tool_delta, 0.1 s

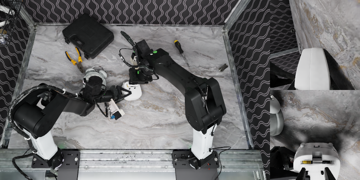R 1 771 344, -41 91 -1, 89 40 22, 31. L -29 807 295, 89 40 23, -40 91 -4, 39. Camera 852, 1 93 37, 100 -1 0

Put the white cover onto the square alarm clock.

R497505517499497501499 L498501501499499500461
